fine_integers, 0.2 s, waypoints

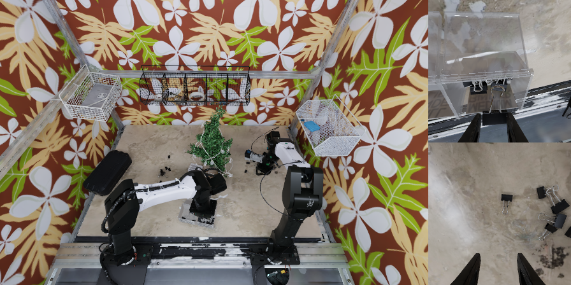R 363 -288 82, 9 21 -97, 89 -45 -1, 41. L 133 -18 80, -20 -8 -98, -22 -97 13, 25. Camera -116 -51 891, 64 0 -77, 0 -100 0
36324,-28810,8244,-25536,-15628,-2871,4142,13255,-1785,7960,29999,-3495,-2964,2513

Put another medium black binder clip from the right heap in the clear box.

39624,-28792,8264,-23872,-17449,-2891,4224,12904,-2749,9080,29617,-3759,-3029,1131
